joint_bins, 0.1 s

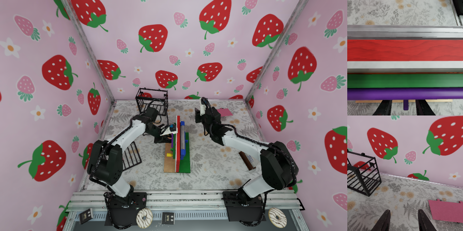R joints 32 90 56 19 20 3, 440 -95 246, 95 20 -24, 21 -98 3, 36. L joints -21 94 70 -49 41 66, 285 79 157, -3 -69 -72, -100 5 -1, 30. Camera -117 65 878, 62 -1 -78, -1 -100 0

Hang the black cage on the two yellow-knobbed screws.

128 128 128 128 128 128 98 131 127 132 121 129 132 82
